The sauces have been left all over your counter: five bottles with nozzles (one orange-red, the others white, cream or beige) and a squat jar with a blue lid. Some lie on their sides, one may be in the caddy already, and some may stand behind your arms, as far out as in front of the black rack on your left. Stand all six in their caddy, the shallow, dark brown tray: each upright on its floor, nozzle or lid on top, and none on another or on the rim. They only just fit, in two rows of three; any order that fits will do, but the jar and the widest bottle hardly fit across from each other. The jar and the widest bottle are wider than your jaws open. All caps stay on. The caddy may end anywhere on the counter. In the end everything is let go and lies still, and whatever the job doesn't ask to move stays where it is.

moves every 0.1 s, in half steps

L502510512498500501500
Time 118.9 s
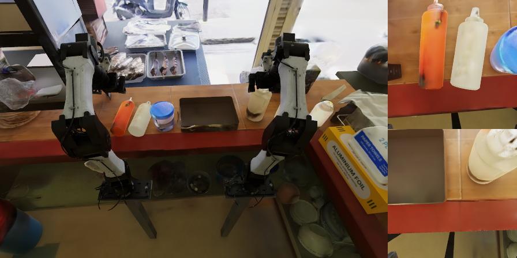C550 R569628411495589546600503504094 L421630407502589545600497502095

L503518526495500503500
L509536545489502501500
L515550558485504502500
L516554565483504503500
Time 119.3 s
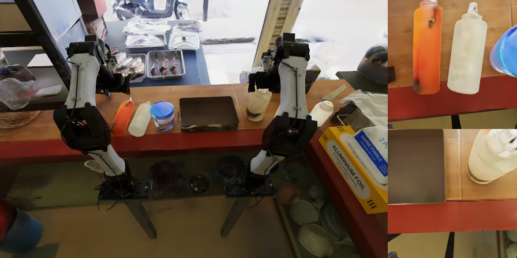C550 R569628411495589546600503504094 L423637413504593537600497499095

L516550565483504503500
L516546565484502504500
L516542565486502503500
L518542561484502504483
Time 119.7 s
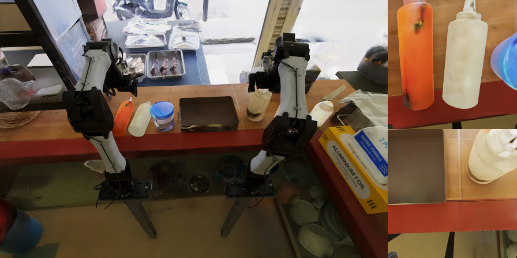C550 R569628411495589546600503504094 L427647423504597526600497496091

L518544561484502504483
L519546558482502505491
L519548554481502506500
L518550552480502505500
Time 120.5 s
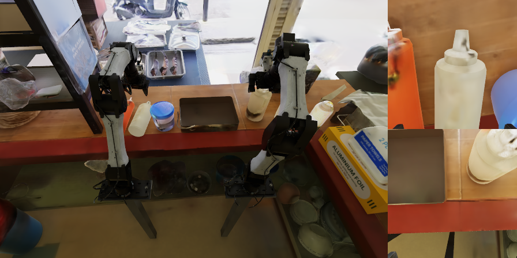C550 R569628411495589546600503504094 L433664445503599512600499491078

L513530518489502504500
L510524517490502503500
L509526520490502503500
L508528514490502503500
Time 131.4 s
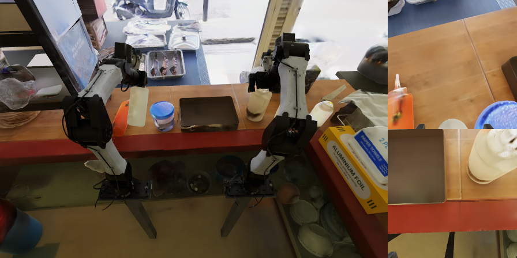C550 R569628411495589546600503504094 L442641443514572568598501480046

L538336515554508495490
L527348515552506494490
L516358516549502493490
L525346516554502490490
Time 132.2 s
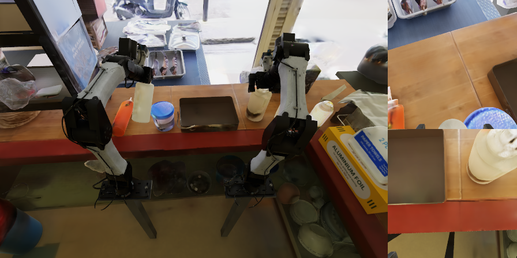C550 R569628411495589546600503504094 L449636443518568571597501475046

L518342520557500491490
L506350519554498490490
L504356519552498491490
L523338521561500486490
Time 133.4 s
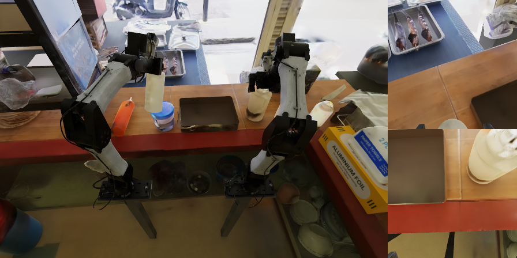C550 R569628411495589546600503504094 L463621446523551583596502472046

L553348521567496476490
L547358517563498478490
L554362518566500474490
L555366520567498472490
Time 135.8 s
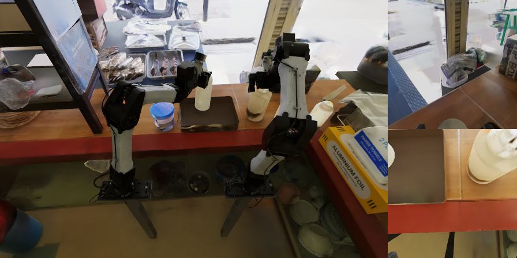C550 R569628411495589546600503504094 L517636458552514584585500447046

L518398492538508474490
L517392493538508474490
L517390493538508474490
L516392496538508474490
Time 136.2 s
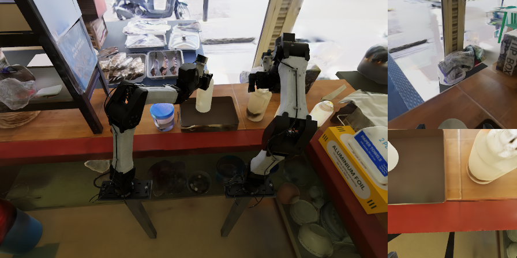C550 R569628411495589546600503504094 L519639458554515583584500446046

L515388494538506474490
L512384493540506473490
L509376492540504473490
L508374493540504473490
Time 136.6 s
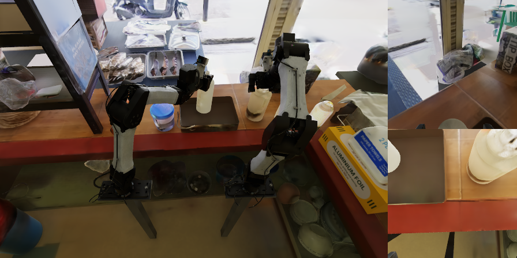C550 R569628411495589546600503504094 L520641458554515583584500445046

L508374493540504473490
L506374494540504473490
L506378494538504474490
L504384495536502475490
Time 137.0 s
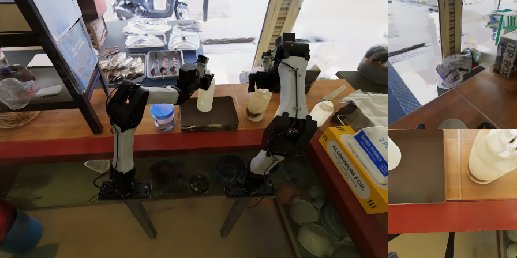C550 R569628411495589546600503504094 L521638458555512582583500444046

L502394495532502475490
L500406496528502477490
L495422496524500482490
L495436496519500485490
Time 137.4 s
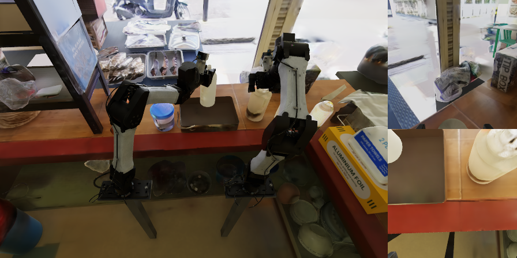C550 R569628411495589546600503504094 L522631458557502582582500443046

L494450497514500488490
L494460497511500491490
L494470497508500493490
L496478498
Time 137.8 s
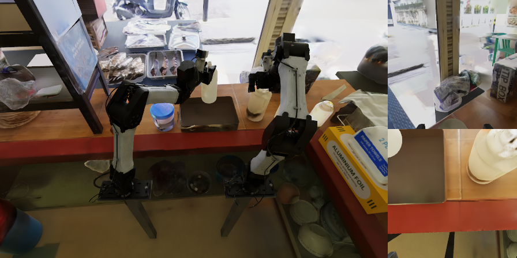C550 R569628411495589546600503504094 L522626457557495582582500443046

L496488498
hold
L498504501
L501508502
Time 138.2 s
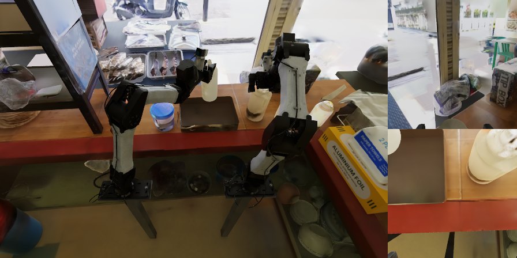C550 R569628411495589546600503504094 L521624457557493582582500443046

L501508502
L501508502
L501508502
L501508502
L501508502
L500526500491498508490
L500542500486498512490
L498556497484498516490
L494562497483496519490
L494572497487498514490
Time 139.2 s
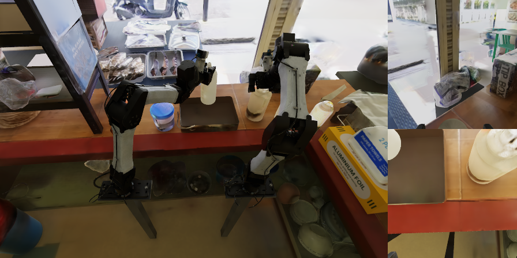C550 R569628411495589546600503504094 L522629457557500582582500443046

L494584497490498510490
L494596506492498509490
L495598516493498508490
L498582522497498506490
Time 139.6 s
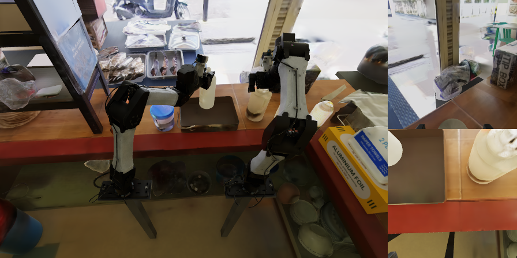C550 R569628411495589546600503504094 L521635457557503582582500443046

L501586527497500506490
L498590529497500506490
L494588531497498506490
L495580528497498506490
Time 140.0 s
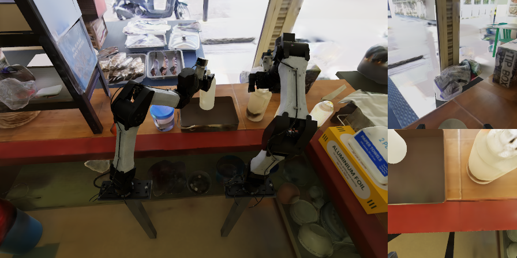C550 R569628411495589546600503504094 L521639459557502582582501443046

L497572520497498506490
L498566513
L499564510
L499568510
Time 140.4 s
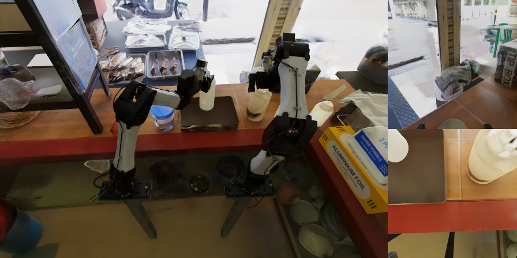C550 R569628411495589546600503504094 L521642461557501582582501443046

L497576511494500506490
L496578509492500507490
L495576507493500508490
L495570507493498508490
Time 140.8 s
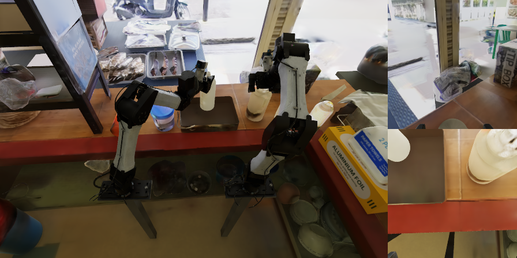C550 R569628411495589546600503504094 L522643461558500582582501442046

L492568507493498508490
L492568507493498508490
L492570507493498508490
L492564507492498507490
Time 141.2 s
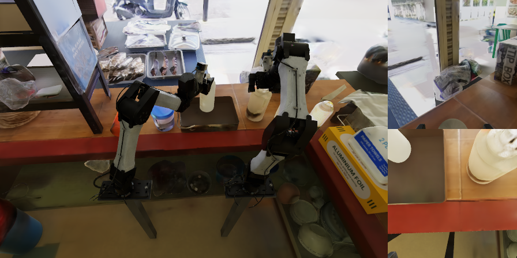C550 R569628411495589546600503504094 L521647462558501582582501442046

L494546506494498506490
L498526501496498505490
L498528501494498506490
L498528501492498507490
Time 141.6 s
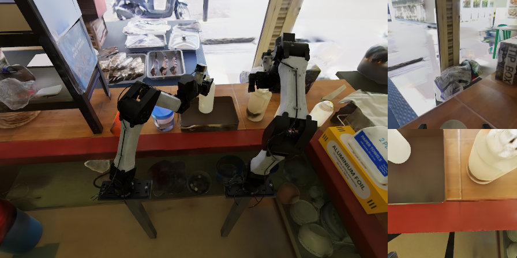C550 R569628411495589546600503504094 L521648462558499582582501442044

L498530501492500507490
L498530501492500507490
L500532500491500508490
L500532500491500508490
L500530500491500508490
L500530500491500508490
L500530500492500507490
L500530500492500507490
L500528500492500507490
L500528500492500507490
L500528500492500507490
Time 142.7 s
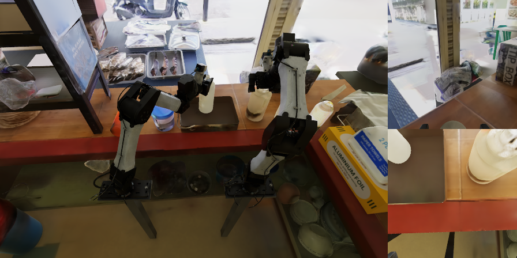C550 R569628411495589546600503504094 L521647462558499582582501442041

L500528500492500507534
L500526500492500507534
L500524500491500505528
L503488501
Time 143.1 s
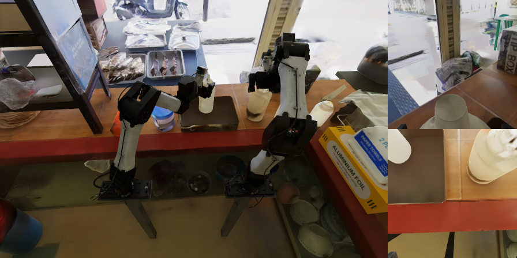C550 R569628411495589546600503504094 L521652462558505582582503442073

L503486501
L503486501
L503486501
R486504508502492499500 L495480491
R472508516506484499500 L489472481
R450520521506470499500 L474462462
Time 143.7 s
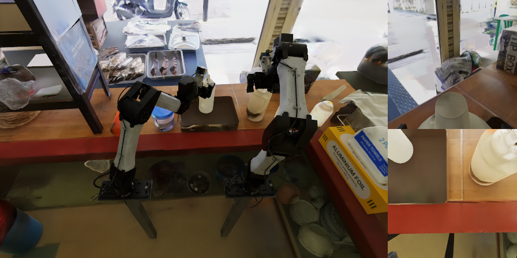C550 R567630412494589545600503508094 L520653461558507581582502442073

R433526524508460498500 L461450444
R422526524509456500500 L455438433505500497500
R419524523512454500500 L454424432510500494500
R421524522512454500500 L455418433512504493500
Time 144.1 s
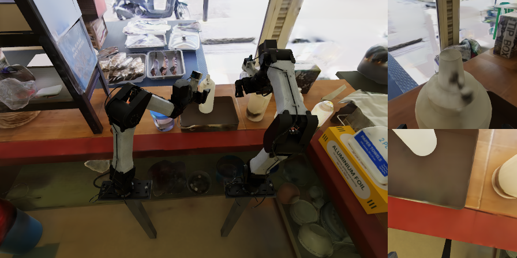C550 R556637415485589543596502529094 L513655451557514581581501442073

R421524522513454502500 L454418434512508493500
R419524523513454502500 L450428443509514495500
R417526524511454503500 L445442451503520498500
R417528524508454502500 L441454460500526500500
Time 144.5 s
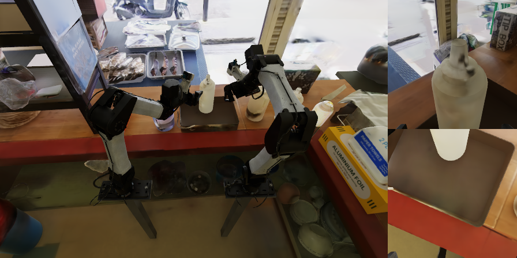C550 R544642417476588541587501549094 L503652444559519578580500439073

R417534524505454502500 L440464463498530504500
R416538522505454502500 L440470463498534505500
R415538520504454502500 L442474459498536505500
R417536519505456504500 L445480455501538506500
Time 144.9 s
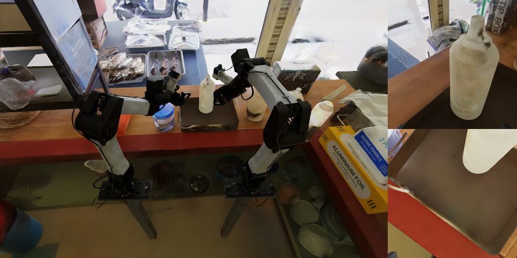C550 R532648420468588535574501567094 L489654441565529570573498432073

R417536519505456504500 L447482454501538506500
R415538516504456502500 L447484452504540507500
R414538514504454502500 L449484451506540506500
R414538514504454502463 L450484448508542507500
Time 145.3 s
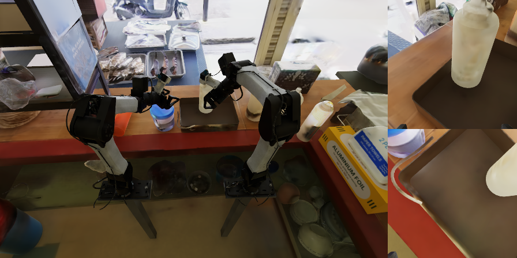C550 R520656423462588527559501581086 L477659437572538559565495424073

R417532515505456504463 L451482450510542506500
R415528516506454506480 L451480450512542505483
R413522517506454506500 L453474453515542503483
R411520518506454506500 L453478458515540503491
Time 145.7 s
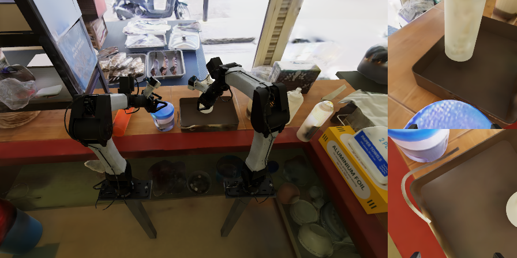C550 R509663425457588518541501591058 L465662431577542547554495416057

R412522515506452506500 L455486461514538504500
R417526515503452505500 L455494466511536503500
R418528514503452505500 L455498470511532503500
R421530515501450506500 L457498474510530501500
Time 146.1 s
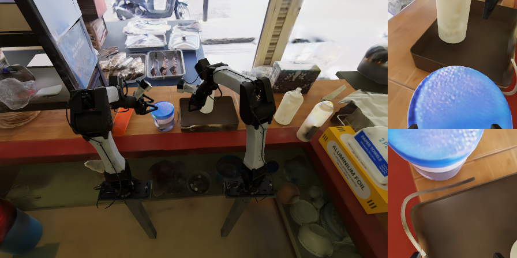C550 R498668428454588511524500597058 L456665429580546538545496411057

R427530509500450504500 L461498476512528500500
R447520500498460505500 L479490480512524498500
R460514495498466504500 L484490479512522498500
R468508493496472505500 L486488483511520499500
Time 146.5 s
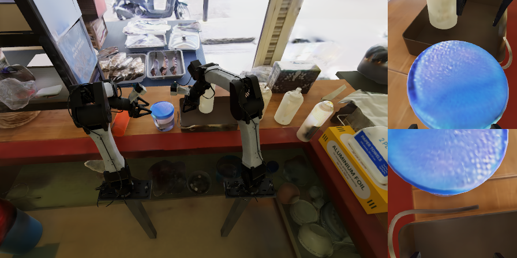C550 R489673432452588504504498600058 L448670426582549529535496407057

R469508497496476505500 L481488490511518499500
R472512491495480503500 L483488494511514499500
R479510484494484501500 L487488493511512499500
R486504483494488501500 L489488497511510499500
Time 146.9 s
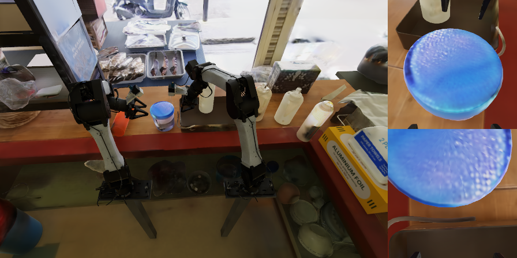C550 R487674434451587501497497600058 L445671424583549525530497405057

R488500484495490503500 L489490501509508500500
R489500485493492504500 L487492505509506500500
R489502485493494504500 L487492505507504501500
R490502487492494502500 L487492505507504501500
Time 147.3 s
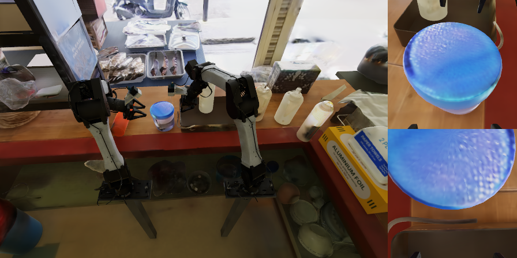C550 R486674433451587500495498600058 L443672424584549522527497404057

R491502489494496501500 L491490505507504501500
R495502491 L496486505507502501500
R498502492 L498484505506502499500
L498484505506500499500
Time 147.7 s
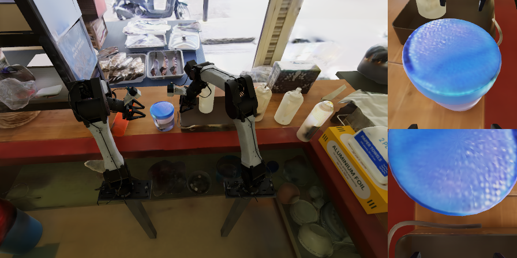C550 R485674432450587497493499600058 L442673424584549521526498403057

L499484507506500499500
L499484507506500499500
L499484507506500499500
L500488504
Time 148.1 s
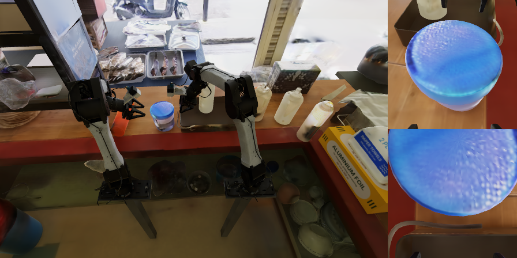C550 R485674432450587497493500600058 L442672424584550522526499403057

L501490502
L501492502
L503492501
L501492502
L501492502
L501492502
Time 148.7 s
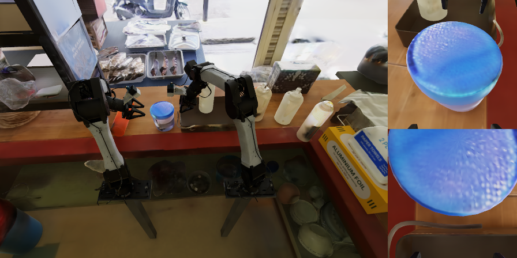C550 R485674432450587497493500600058 L442672424584549522526499403057

L501494502
L501496502
hold
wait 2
R494518501 L505516504
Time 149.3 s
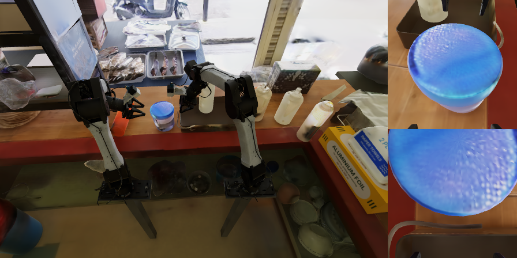C550 R485674432450587497493500600058 L442671425585548522526500403057

R483536503501500502500 L509534508504498502500
R478552501 L516550507
R474560503 L519564505
R473552506 L525556507500500500500
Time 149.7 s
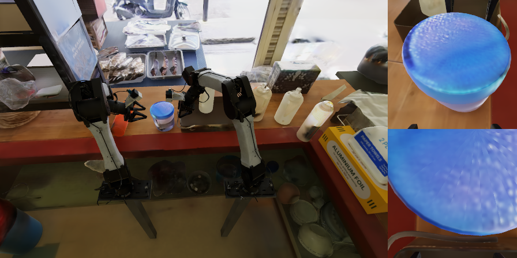C550 R483682430451587495491501600058 L443677425584549524527501404057

R470540508503504501500 L528550509
R467520514504504502500 L528538514
R467506519506506503500 L527530519500498500500
R473500517505506502500 L524524514
